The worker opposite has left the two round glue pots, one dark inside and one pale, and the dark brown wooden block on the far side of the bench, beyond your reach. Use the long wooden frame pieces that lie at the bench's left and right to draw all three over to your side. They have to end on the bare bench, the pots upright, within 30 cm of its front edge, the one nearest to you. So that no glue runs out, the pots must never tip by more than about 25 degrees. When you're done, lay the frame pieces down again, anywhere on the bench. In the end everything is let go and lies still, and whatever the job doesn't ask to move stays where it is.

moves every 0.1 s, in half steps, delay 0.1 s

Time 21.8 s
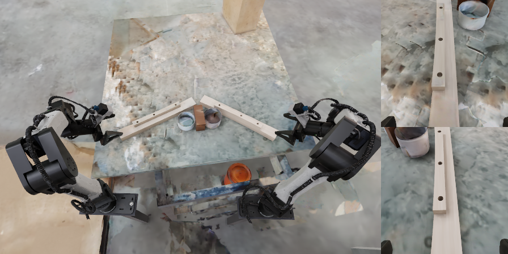C562 R592685354429553546554501584093 L429685354575553538546499411093

hold
hold
hold
hold
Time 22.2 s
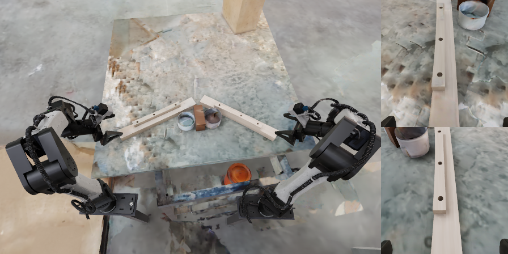C562 R592685354429553546554501584093 L429685354575553538546499411093

hold
hold
hold
hold
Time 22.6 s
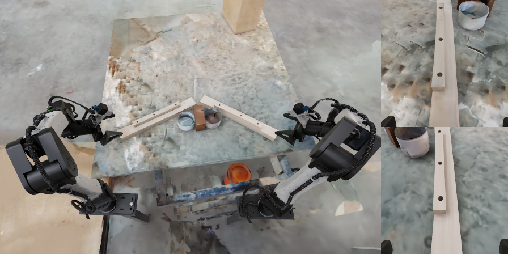C562 R592685354429553546554501584093 L429685354575553538546499411093

done
